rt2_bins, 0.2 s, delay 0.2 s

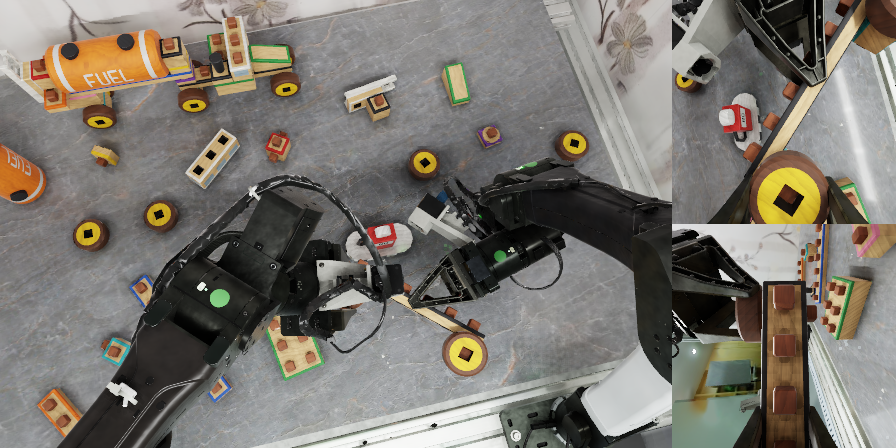R 206 -113 139, -25 96 -13, 7 -11 -99, 31. L 238 -22 164, -3 -56 -83, -98 17 -9, 51. Camera 162 7 759, 26 -6 -96, -22 -98 0

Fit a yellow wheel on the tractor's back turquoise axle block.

0 127 129 127 127 127 130 255 128 128 128 128 128 128 76
